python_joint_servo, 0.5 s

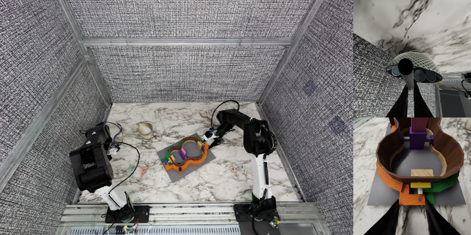R joints 10 136 103 -73 -42 -115, 364 -120 33, -33 63 -71, 88 48 2, 47. L joints 23 98 65 -64 -31 58, 214 488 84, -30 44 -85, -64 -75 -16, 8. Camera -127 75 880, 64 -1 -77, -1 -100 0
right.servo_j([0.180, 2.374, 1.793, -1.280, -0.735, -2.014])
right.gripper.move(0.047)
left.servo_j([0.393, 1.719, 1.137, -1.120, -0.548, 1.016])
left.gripper.move(0.008)

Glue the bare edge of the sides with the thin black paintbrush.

right.servo_j([0.180, 2.377, 1.819, -1.313, -0.704, -2.022])
right.gripper.move(0.002)
left.servo_j([0.396, 1.733, 1.093, -1.050, -0.538, 1.011])
left.gripper.move(0.000)
